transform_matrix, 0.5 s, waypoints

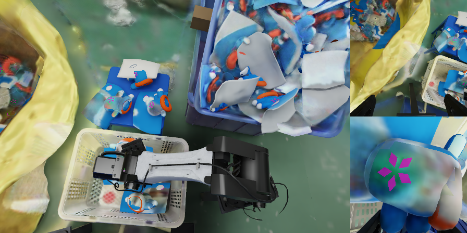R 212 -8 581, 47 -13 -87, 87 22 44, 71. L 274 380 877, 44 0 -90, 3 -100 1, 95. Camera 53 -8 1300, 34 -19 -92, -24 -96 11
right matrix: -0.134 0.872 0.471 0.212 0.968 0.217 -0.127 -0.008 -0.213 0.439 -0.873 0.581; gripper: 0.071
left matrix: 0.895 0.026 0.445 0.274 0.027 -1.000 0.004 0.380 0.444 0.009 -0.896 0.877; gripper: 0.095

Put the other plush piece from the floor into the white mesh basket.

right matrix: -0.145 0.873 0.466 0.216 0.977 0.202 -0.075 -0.003 -0.159 0.444 -0.882 0.455; gripper: 0.033
left matrix: 0.895 0.026 0.445 0.274 0.027 -1.000 0.004 0.380 0.445 0.009 -0.895 0.877
